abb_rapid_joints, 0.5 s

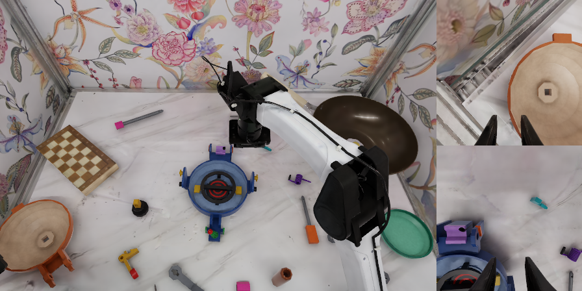R joints 31 131 124 -73 11 31, 433 -87 109, 25 -10 -96, -4 -100 9, 33. L joints 65 49 34 -47 11 15, 119 482 103, 39 34 -86, 72 -69 5, 27. Camera 8 8 696, 58 -1 -81, 0 -100 1
T_ROB_R: MoveAbsJ [30.6,131.1,123.8,-72.9,11.4,31.2], vmax, fine, tool0;
T_ROB_R: g_MoveTo 33.3;
T_ROB_L: MoveAbsJ [65.1,48.6,34.3,-47.4,11.1,15.3], vmax, fine, tool0;
T_ROB_L: g_MoveTo 27.3;

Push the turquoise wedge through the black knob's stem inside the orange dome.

T_ROB_R: MoveAbsJ [26.5,133.5,121.9,-65.3,16.8,48.0], vmax, fine, tool0;
T_ROB_R: g_MoveTo 34.0;
T_ROB_L: g_MoveTo 28.5;
